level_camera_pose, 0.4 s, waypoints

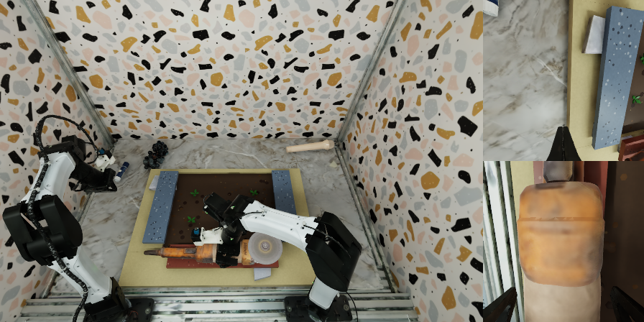R -52 797 279, -25 96 -14, 1 15 99, 93. L -451 738 479, 24 95 20, 97 -25 2, 0. Camera 897, 1 77 64, 100 -1 0
R487699320475596486501515599093 L387685370524595520597475502000

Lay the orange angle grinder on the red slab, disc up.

R487683322476596486501514599094 L387685370523595519597476502000
